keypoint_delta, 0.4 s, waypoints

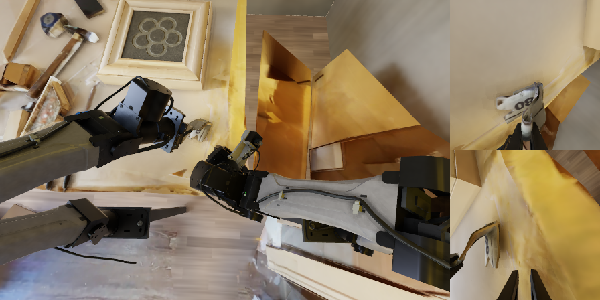R -19 539 146, -23 67 71, 66 64 -39, 15. L -107 503 200, 40 84 36, 40 -52 76, 9. Camera 564, -1 97 26, 100 1 0

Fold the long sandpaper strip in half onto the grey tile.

R512476517476500487460500485 L481514472512463537524461555
